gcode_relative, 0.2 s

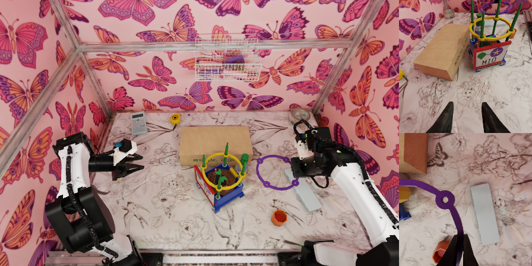R 275 -289 174, 39 1 -92, 4 -100 1, 8. L 273 277 235, 29 -83 -48, -95 -28 -9, 35. Camera -128 62 880, 64 1 -77, 0 -100 -1

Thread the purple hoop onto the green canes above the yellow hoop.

T1 G91 G1 X-1.1 Y0.0 Z-0.7 A-0.1 B0.2 C0.0 S0.0
T2 G91 G1 X0.0 Y0.0 Z0.0 A0.1 B-0.3 C-0.1 S34.2
